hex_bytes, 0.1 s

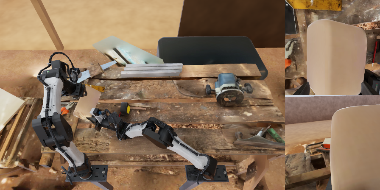R -325 900 462, -95 -2 31, 31 5 95, 4. L -355 780 547, 17 94 30, 98 -12 -15, 67. Camera 990, -1 83 56, 100 2 0

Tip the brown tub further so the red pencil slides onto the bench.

7E680080780280B7F9FFF7E87F384C8008008004A6
